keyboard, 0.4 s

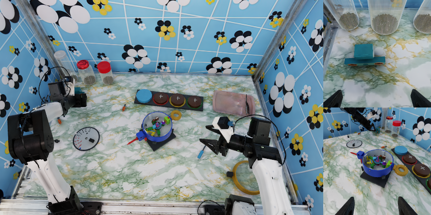R 172 671 336, -82 34 46, 49 0 87, 58. L -432 820 617, -4 68 73, 100 2 3, 91. Camera 884, 1 83 56, 100 -1 0

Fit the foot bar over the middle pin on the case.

R> x1 L> a9 f20 w11 q1
